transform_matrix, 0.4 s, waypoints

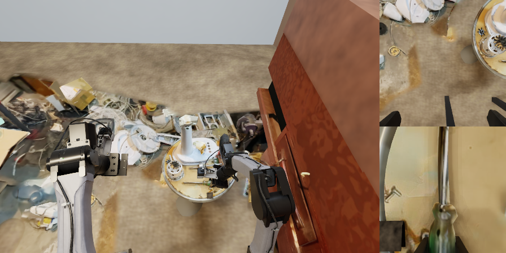R 337 -103 20, 1 41 -91, 100 -2 -1, 25. L 272 273 311, 46 -2 -89, 0 -100 2, 92. Camera -62 26 893, 66 -3 -75, -2 -100 2
right matrix: 0.025 1.000 0.005 0.337 0.911 -0.025 0.411 -0.103 0.411 -0.005 -0.912 0.020; gripper: 0.025
left matrix: 0.886 0.002 0.463 0.272 0.012 -1.000 -0.018 0.273 0.463 0.022 -0.886 0.311; gripper: 0.092

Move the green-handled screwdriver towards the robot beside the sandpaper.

right matrix: 0.012 1.000 -0.008 0.333 0.910 -0.008 0.416 -0.099 0.415 -0.012 -0.910 0.016; gripper: 0.014
left matrix: 0.886 0.002 0.463 0.272 0.012 -1.000 -0.019 0.273 0.463 0.022 -0.886 0.311
